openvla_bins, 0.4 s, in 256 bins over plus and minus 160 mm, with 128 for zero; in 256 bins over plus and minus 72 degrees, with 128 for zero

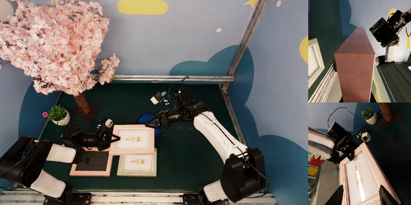R -18 88 728, -91 27 31, 28 -16 95, 56. L -166 170 757, 100 1 0, 1 -65 -76, 18. Camera 868, 0 -64 -77

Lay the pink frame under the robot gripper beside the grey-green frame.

105 121 135 147 128 107 153 128 129 129 128 128 128 0
